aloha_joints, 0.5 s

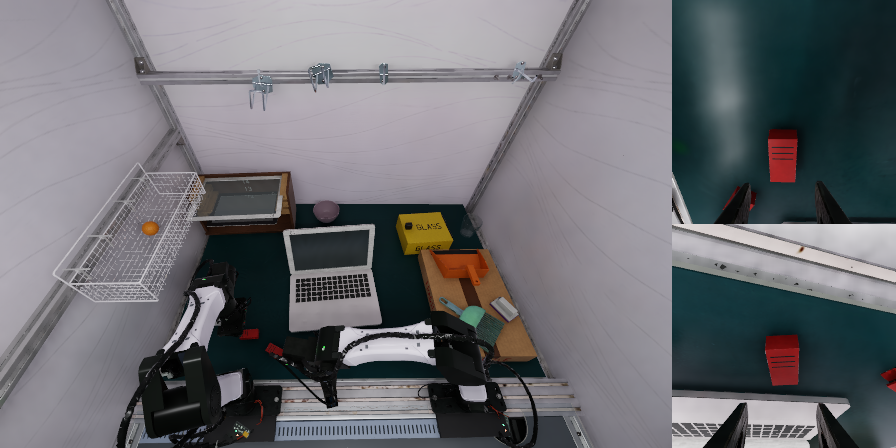R joints 82 114 86 -54 17 -110, 104 86 65, 32 9 -94, -21 98 2, 45. L joints 11 72 46 -64 0 -85, 181 343 67, 0 -1 -100, 100 5 0, 43. Camera -134 52 890, 66 0 -75, -1 -100 0
[0.187, 1.263, 0.800, -1.120, -0.001, -1.486, 0.46, 1.430, 1.994, 1.510, -0.949, 0.303, -1.920, 0.48]

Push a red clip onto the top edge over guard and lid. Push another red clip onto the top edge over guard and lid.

[0.187, 1.263, 0.800, -1.120, -0.004, -1.486, 0.47, 1.451, 1.989, 1.517, -0.984, 0.260, -1.958, 0.49]
